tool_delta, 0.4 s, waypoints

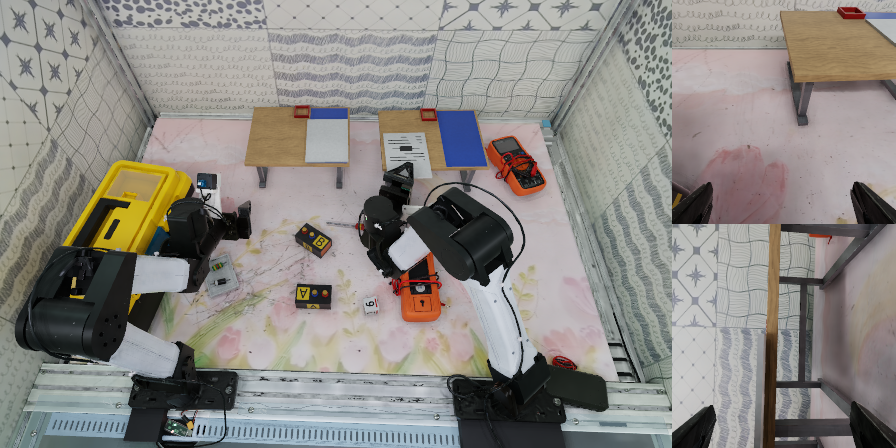R 152 767 594, 46 5 89, 4 100 -7, 92. L -255 763 529, 13 42 90, 99 -4 -12, 93. Camera 863, -1 85 53, 100 2 0

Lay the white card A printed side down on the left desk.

R497485503505501507460 L500500500
